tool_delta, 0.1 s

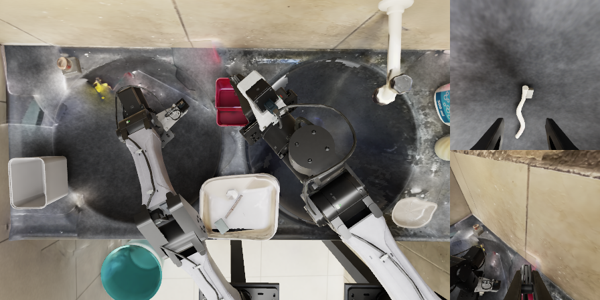R 16 569 79, -61 31 73, 77 -1 64, 12. L -206 982 0, -3 100 -4, 66 -1 -75, 45. Camera 873, -1 100 -6, 100 1 0

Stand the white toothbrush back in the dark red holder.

R500500500500500500495 L501502500500501500499
